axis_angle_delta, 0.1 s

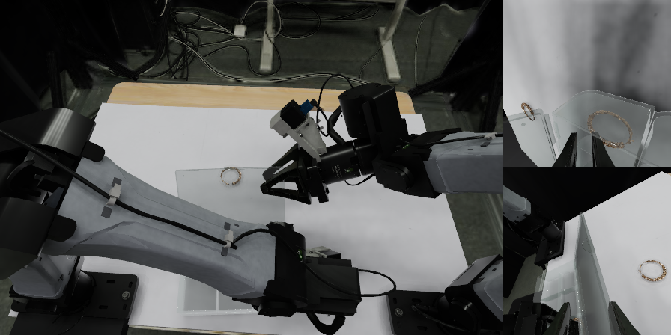R 173 -7 132, -11 92 -39, 89 -9 -45, 37. L 90 -4 35, 54 6 -84, -84 -5 -54, 16. Camera -85 -3 579, 53 5 -84, 6 -100 -2

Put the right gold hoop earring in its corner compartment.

right position: 0.0 0.0 0.0; rotation: -0.20 -0.93 0.30 0.1; gripper: 3.7
left position: 0.1 -0.3 0.4; rotation: -0.97 -0.25 -0.02 0.6; gripper: 2.1
